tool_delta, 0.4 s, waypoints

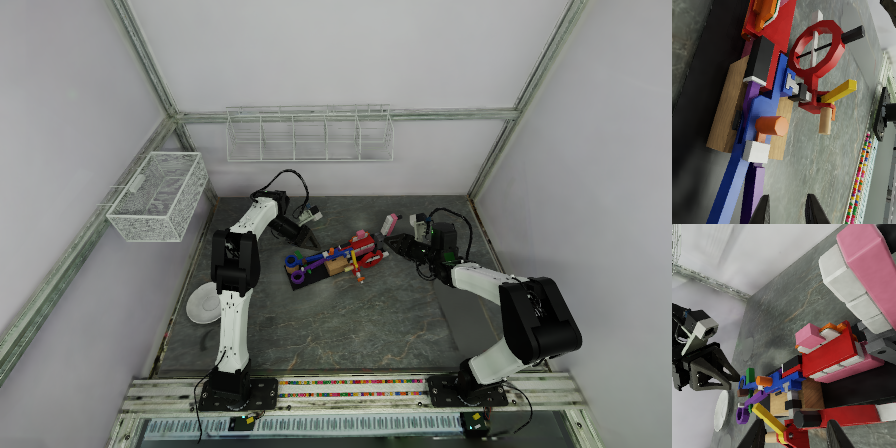R 183 719 517, -71 38 59, 59 78 20, 36. L -62 752 519, 75 64 -18, 46 -69 -56, 22. Camera 871, 1 77 64, 100 -1 0

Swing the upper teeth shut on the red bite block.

R556533502523474553501 L500500500500500500499
